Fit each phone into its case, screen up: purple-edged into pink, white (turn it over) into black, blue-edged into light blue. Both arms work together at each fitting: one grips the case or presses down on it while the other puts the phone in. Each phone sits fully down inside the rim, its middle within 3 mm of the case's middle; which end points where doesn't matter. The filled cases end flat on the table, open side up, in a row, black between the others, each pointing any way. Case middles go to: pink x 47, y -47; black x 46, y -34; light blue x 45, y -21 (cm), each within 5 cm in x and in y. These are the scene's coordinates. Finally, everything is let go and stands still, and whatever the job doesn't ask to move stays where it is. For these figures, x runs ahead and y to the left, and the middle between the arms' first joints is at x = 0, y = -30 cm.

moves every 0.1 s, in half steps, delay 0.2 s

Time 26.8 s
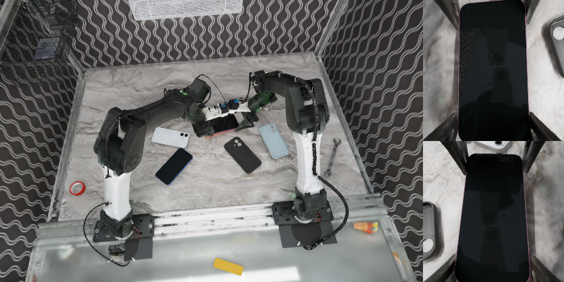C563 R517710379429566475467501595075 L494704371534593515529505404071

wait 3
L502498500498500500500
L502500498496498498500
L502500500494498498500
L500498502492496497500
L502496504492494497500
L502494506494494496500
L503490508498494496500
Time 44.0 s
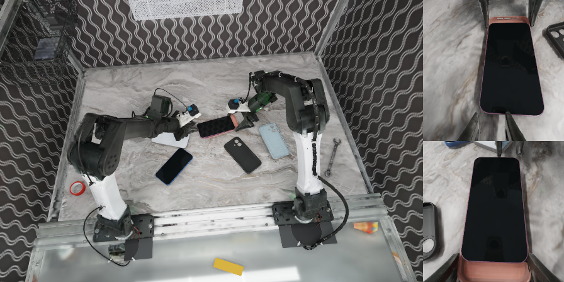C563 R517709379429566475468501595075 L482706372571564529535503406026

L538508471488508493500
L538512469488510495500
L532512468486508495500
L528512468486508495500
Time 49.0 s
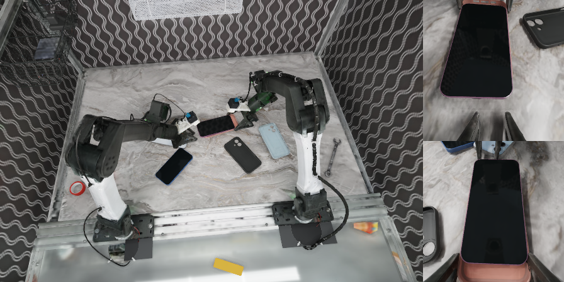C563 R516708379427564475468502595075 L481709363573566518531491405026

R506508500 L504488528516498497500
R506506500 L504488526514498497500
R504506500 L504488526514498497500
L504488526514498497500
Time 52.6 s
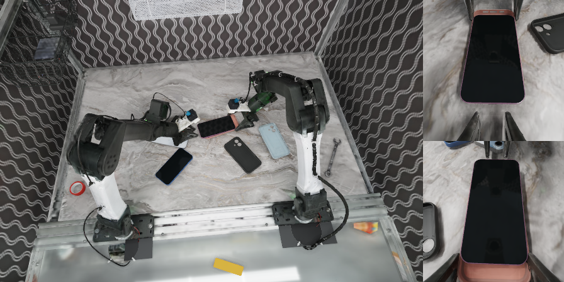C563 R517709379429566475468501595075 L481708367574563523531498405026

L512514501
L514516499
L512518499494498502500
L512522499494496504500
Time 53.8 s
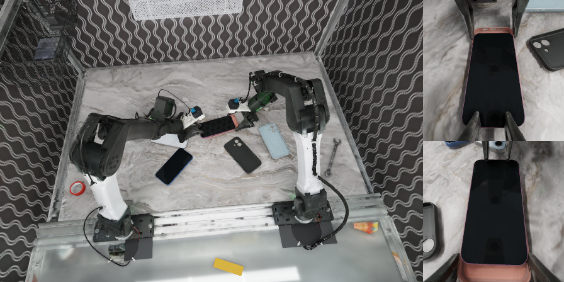C563 R517709379429566475468501595075 L487705369576560524530499405026

L498532498493496508500
L496532500493496508500
L496532498493496508500
L496532498494496506500
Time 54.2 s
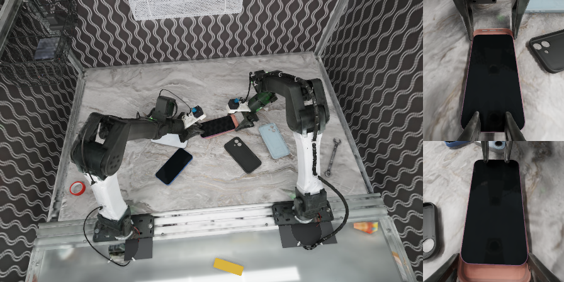C563 R517709379429566475468501595075 L488705369576560523530499405026

L496530496494498506500
L494528494494498506500
L493526491492498505500
L491526489491498507500
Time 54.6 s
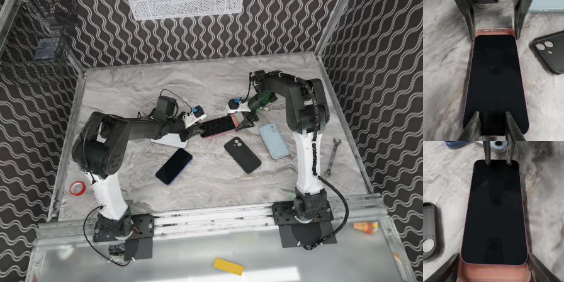C563 R517709379429566475467501595075 L488705370576560524531500405026

L491526487491498507500
L491526487492498505500
L491524487492498505500
L491524487492498505500
L491524487492498505500
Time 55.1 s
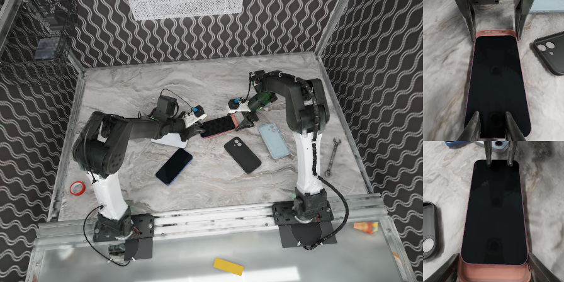C563 R517709379429566475467501594075 L489705370576560525531500405026

L491524485492498505500
L495514488492498505500
L497504490492498505500
L499498492492498505514
L500492494492498505514
L500492494494498506530
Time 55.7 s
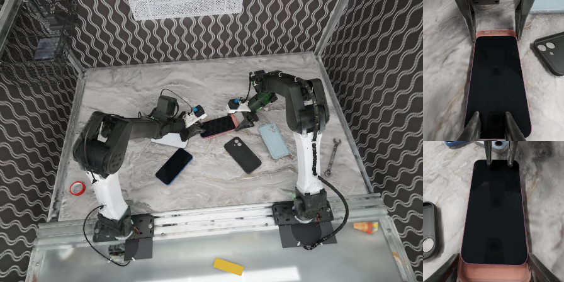C563 R517709379429566475467501594075 L489705371576560524531500405029

L496492498494498504522
L496492498496498502534
L494492498496498502523
L494492498498498500512
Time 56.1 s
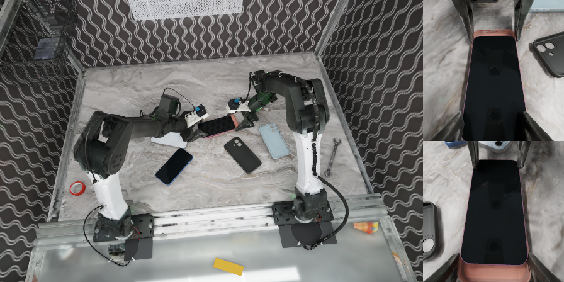C563 R517709379429565475467501595075 L490705370575562523531499405066

L500480502
L506470506507502492500
L508470507507502492500
L508472507507502492509
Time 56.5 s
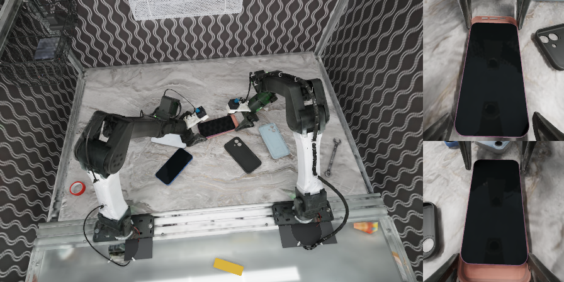C563 R517709379429565475467501595075 L488708369572566522532496406083

L508474507507502492509
L508480505507502492505
L508486505506502494500
L506494504506502494500
L504502502506502496500
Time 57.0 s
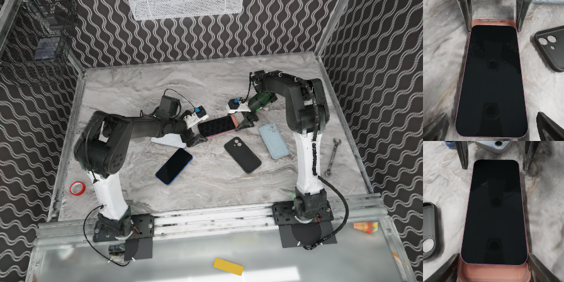C563 R517709379429565475467501595075 L489708369573565522532496405092

L504502502504502496500
L504502500
L504502502
L504502500
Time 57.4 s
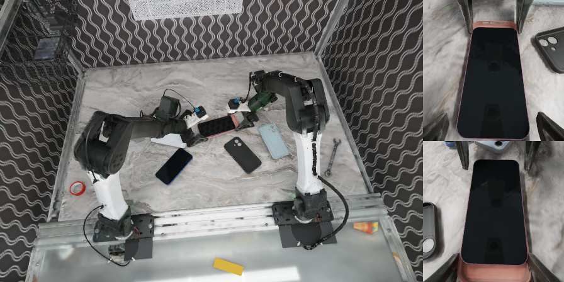C563 R517709379429565475467501595075 L489707369573564523532497405092

L504502500
L504504500
L502504498
L502506498
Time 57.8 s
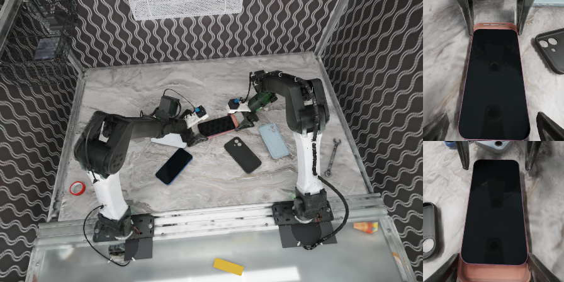C563 R517709379429565475468501595075 L489707370573564523532497405092

L500508498
L500506500
L498506498
L500504498
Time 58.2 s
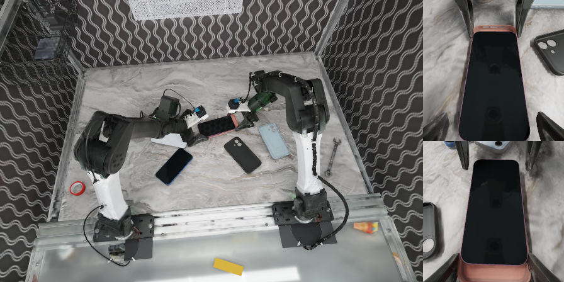C563 R517709379429565475468501595075 L489707370574563523532498405092

hold
hold
L498502500500500500486
L498502500500500500486
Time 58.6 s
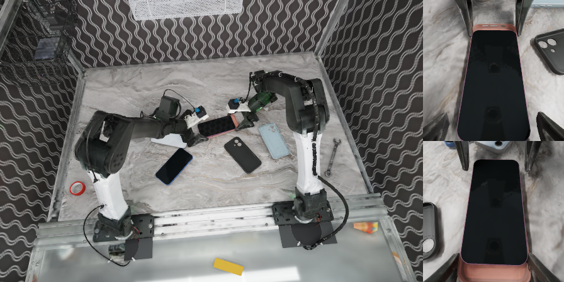C563 R517709379429565475468501595075 L489707370574563523532497405092

L500502500500500500492
hold
hold
hold
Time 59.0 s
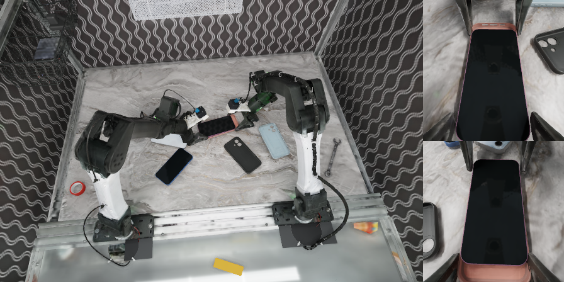C563 R517709379429565475468501595075 L489708370574563523532497405079

L500500500500500500460
L500500500500500500460
L500500500500500500460
L500500500500500500460
L500500500500500500460
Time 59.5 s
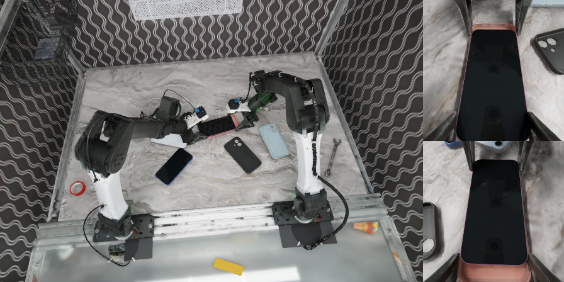C563 R517709379429565475468501595075 L489708369574563523531497405071

L498500496496500506490
L495500492491498511490
L498494496491498513490
L498488498491498515490
L504484502495498514490
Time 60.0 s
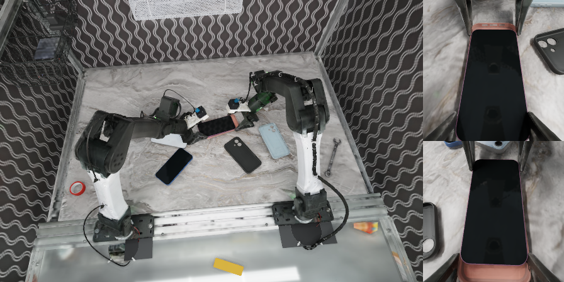C563 R517709379429565475468501595075 L489708369574563523531497405071

L508482505497498514490
L512484505501498512490
L514486507501498510490
L514488507501500508490
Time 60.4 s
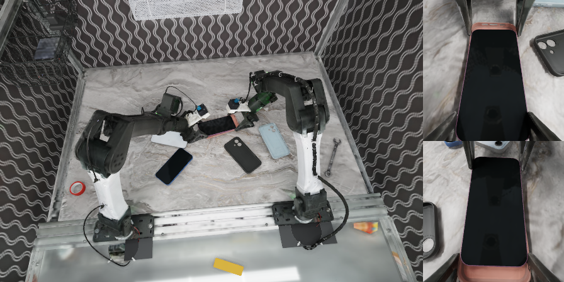C563 R517709379429565475467501595075 L490706370572566520532494405071

L514490507502500506490
L514492507
L514494507
L514494507
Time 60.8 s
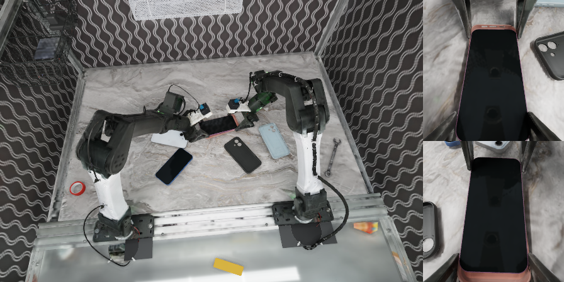C563 R517709379429565475467501594075 L491706370571568520532495405071

L514496507
L512496505
L510496505
L510496505
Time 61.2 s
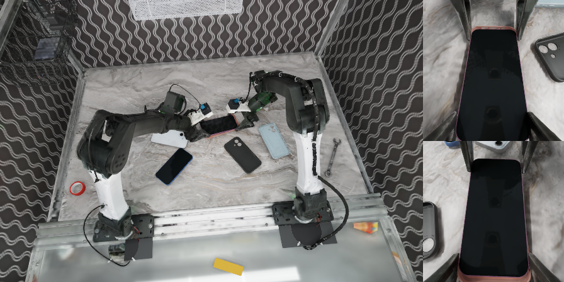C563 R517709379429565475467501595075 L492706370570568520532495405071

L510496505
L508496505
L502498502
hold
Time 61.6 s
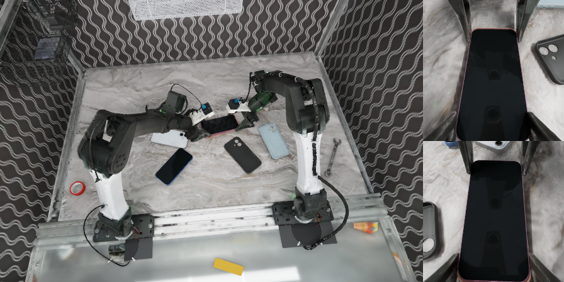C563 R517709379429565475467501595075 L493706371570568520531496405071

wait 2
L502498502502498498490
L504500504502496496490
L504502502502496496490
L504504502504498494490
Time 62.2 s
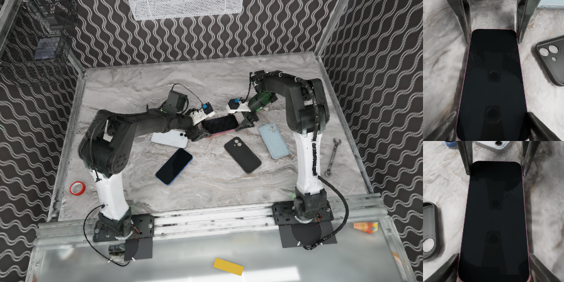C563 R517709379429565475468501595075 L493706371570569520532496405071

L502508502504498494490
L500510500504498494490
L500510500504500494514
L498510500502500496513
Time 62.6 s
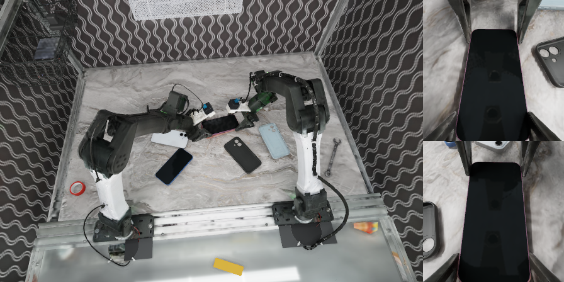C563 R517709379429565475468501595075 L494706371570569521532496406071

L498508500502500496513
L496504498
L496502498
L496504498
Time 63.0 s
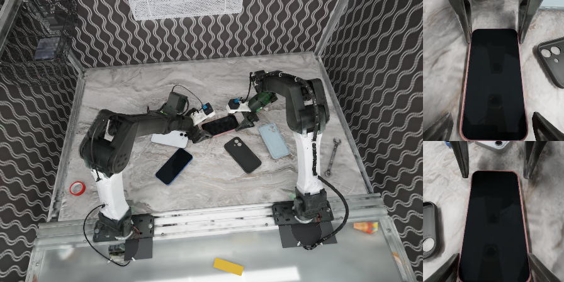C563 R517709379429565475468501595075 L494706371570568521533496406083

L496502498
hold
hold
hold
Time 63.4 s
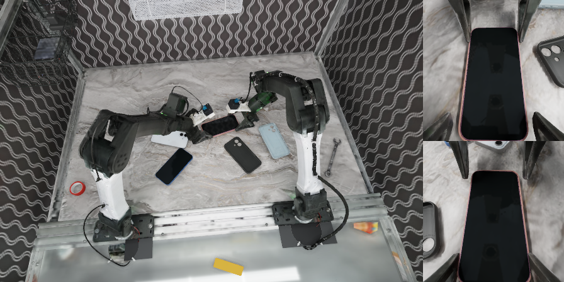C563 R517709379429565475468501595075 L494707371571567522533497406084

hold
hold
hold
hold
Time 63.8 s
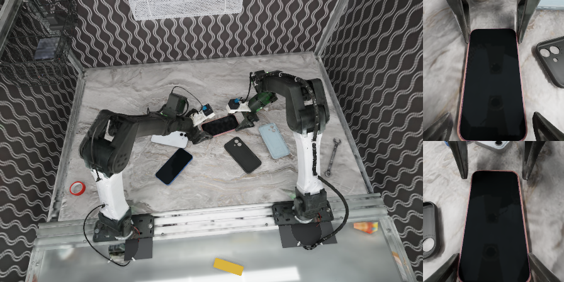C563 R517709379429565475468501595075 L494707370571567522532496405084

L498500500500500502509
L498500500500500502509
L498500500500500502505
hold
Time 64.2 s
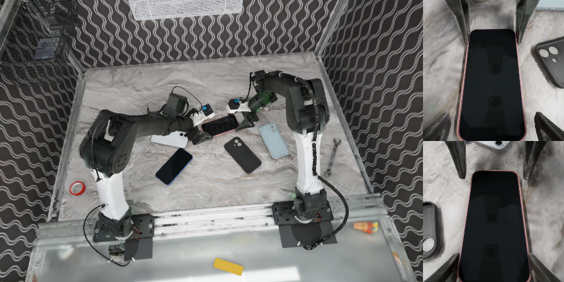C563 R517709379429565475468501595075 L494707370572567521532496405090

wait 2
R498488500502500504490
R496478502503500508490
R494454502507500513490
R494430504509500517490
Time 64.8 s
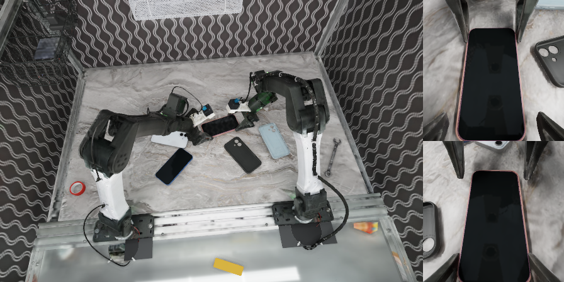C563 R517709379429565475468501595075 L494707370571567521532496405092

R501400514513506519490 L502492504504500500500
R512370525515512521490 L502486504
R539360545515526521490 L498476502508502497500
R562364559511538519490 L492466499510502497500
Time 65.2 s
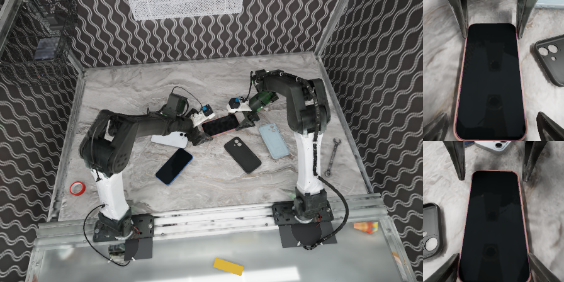C563 R518707379428566476469501595075 L494707370571567521532495405092

R587394572507550519490 L474456492512504495500
R603420576503556516490 L459450487513504493500
R599452569503554514490 L447456482510502495500
R590472563505548512490 L445464480508502495500
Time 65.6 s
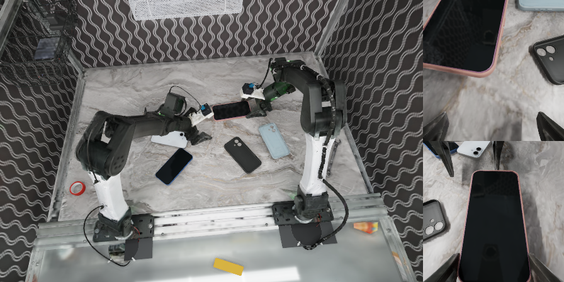C563 R531695388425566493489499599075 L492704370571566523532498405092

R561492546507534513490 L459474479506502496500
R541502539509524511490 L471480482504504496500
R516510525511512511490 L487486485502504496500
R501516518511504511490 L497490488500504496500
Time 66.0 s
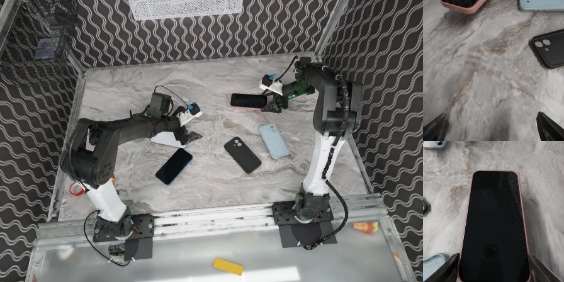C563 R548698395425566509516504599075 L483699369572564527534502406092

R493516514511500511490 L501492488
R489516513511498511490 L503492490
R489512513511498511490 L503492490
R489508513511498511490 L503492490
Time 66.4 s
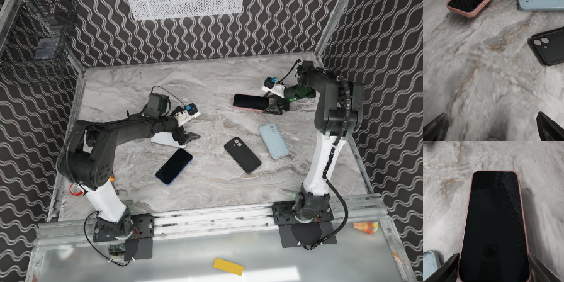C563 R550701396426566512519504598075 L482699368572564527534502406092

R489506513511498511490 L503492492
R489506513511498511490 L502494496
R489506511509498511490 L500496498
R489508511509498511490
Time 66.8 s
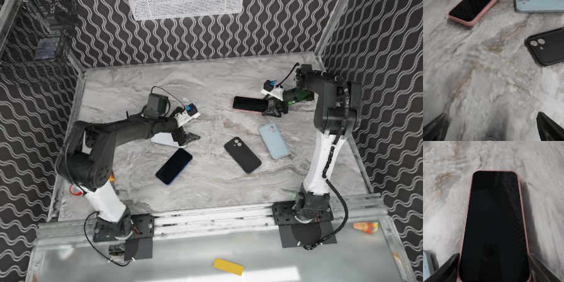C563 R550706396426566513520503598075 L482698367573563526533501406092

R489506511509498511490
R487504509507498511490
R487500509507498511490
R489498509507498511490
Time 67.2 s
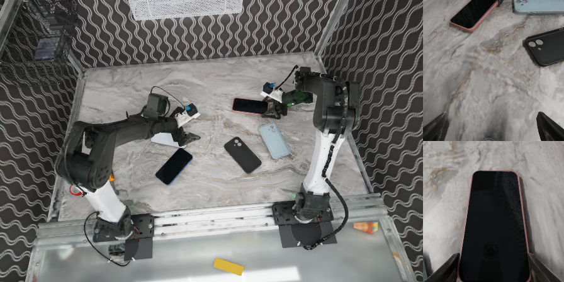C563 R550709396426566513520503598075 L482698367573563526533501405092

R491498507507498511490
R491498507507498511490
R490496505507496509490
R490496505507496509490
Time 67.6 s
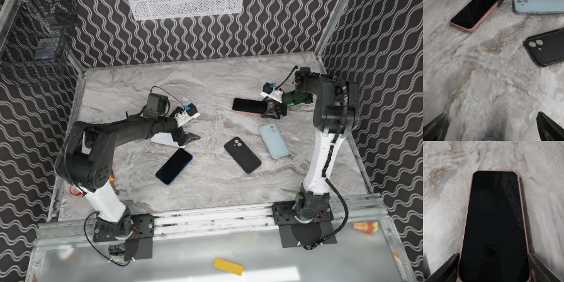C563 R550709396425565513520503598075 L482698367573563526533501405092

R490496505507496509490
R492496505505498508490
R492494503506498506490
R494494502504498506490
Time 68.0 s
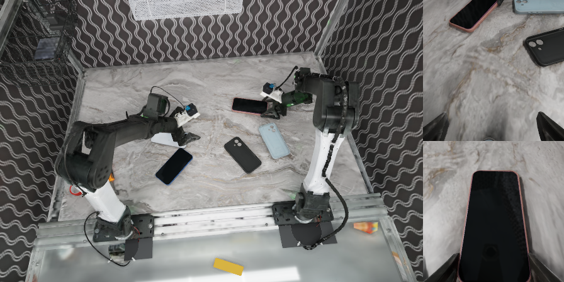C563 R550710396424564514520502598075 L482698367573563526533501405092

R496494502
R496494500
R498494500
R498494502
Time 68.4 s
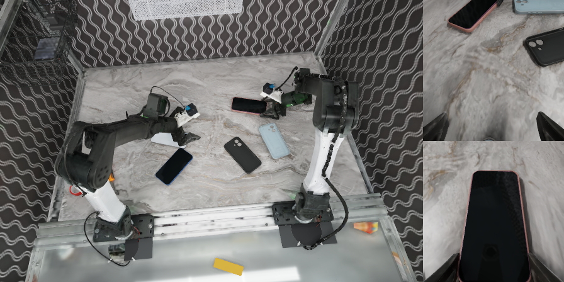C563 R549710397423562514519501598075 L482698367573563526533501405092

R500496502
R500496502
hold
hold
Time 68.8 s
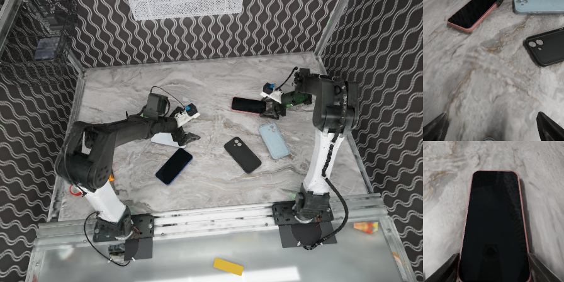C563 R549710397423562514519501598075 L482698367573563526533501405092

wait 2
R500498500500500500519
R500498500500500500519
R500498500500500500517
R504504500
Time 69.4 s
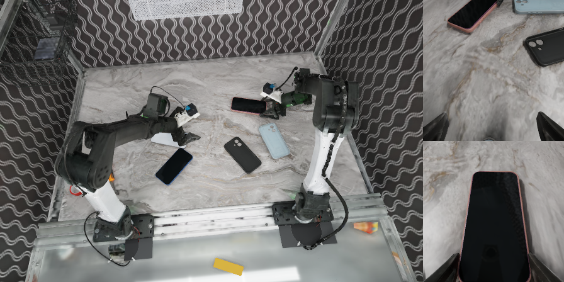C563 R549709397422561514519501598084 L482698367573563526533501405092

R506506500498500494500
R506506500498500494500
R506498502501502492500 L492498493496494502500
R506492502503502492500 L483496489494486506500
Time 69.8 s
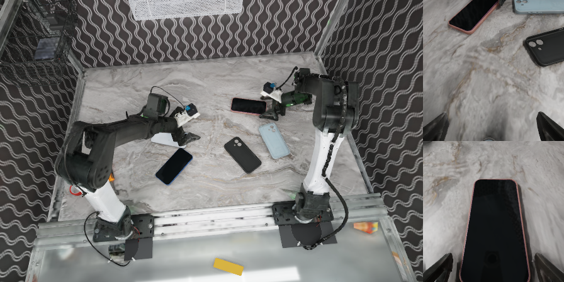C563 R548708397421559514518501598092 L482698367573563526533501405092

R511468513509508491500 L463490461487474509500
R517444521515514489500 L446486440483462513500
R523420510515528485500 L425490404479452517500
R529406492515540483500 L414494386477446518500
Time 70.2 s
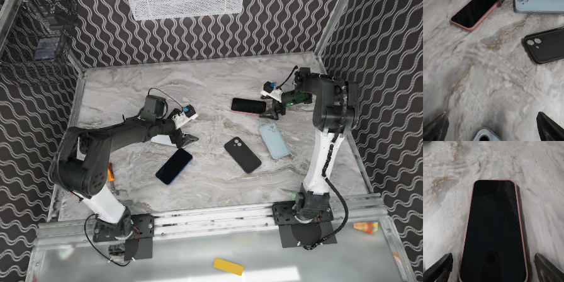C563 R548707397421560515519500598092 L479696363571565529538500407092

R538422451501558482500 L405512371474442520500
R548444423491572481500 L403526365474440520500
R556476398481586483500 L413536375479444517500
R562494390475596482500 L418538386483448515500
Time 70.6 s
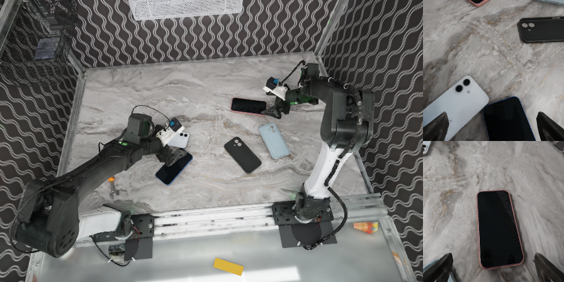C563 R550695390428563529535497594092 L466691344558570541558499419092

R564508386475600482500 L440540415489460509500
R566514388477602482500 L454544437493470508500
R564516396483598483500 L469556462491478507500
R555518402489592485500 L476560476487484509500
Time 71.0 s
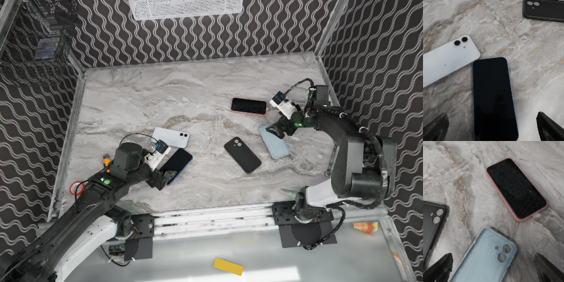C563 R556693367449574544569505572092 L457693327548571551573500431092

R544524423495576490500 L483548489489486507500
R534532440499560492500 L488534497494490506500
R529544466499544492500 L494518502498492504500
R526550480499532492500 L497506508500494502500
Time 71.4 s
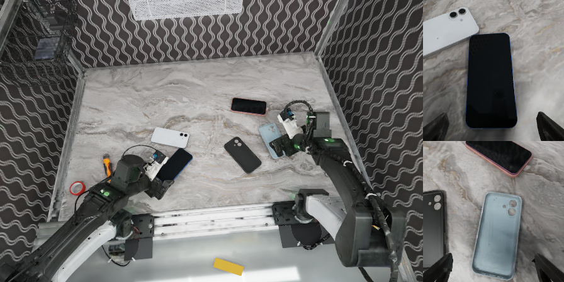C563 R560694350471578555590503544092 L453701321543575550576499435092

R525542494498524494500 L499498510
R522526506504516494500 L499498510
R517506519510512495500 L499498510
R514498523512510495500 L501498510
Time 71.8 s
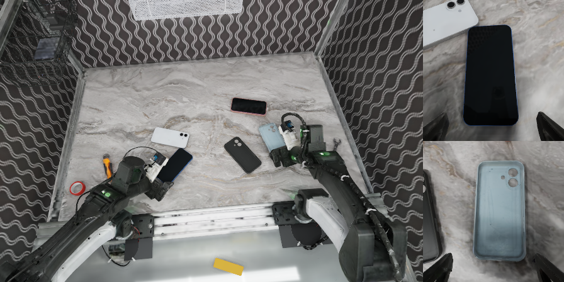C563 R562703343478583552594504533092 L453703321542576550577499436092

R514496523512510495500 L499498508
R515496521512510495500 L502498506
R515496521512510495500 L502496504
R515496521512508495500 L502496502
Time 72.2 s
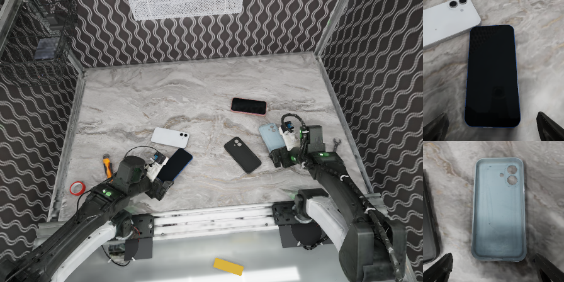C563 R562703343479583552595504532092 L452703321541576550578500437092

R511494519510508495500
R507492517510504497500
R505494512506502498500
R502496506
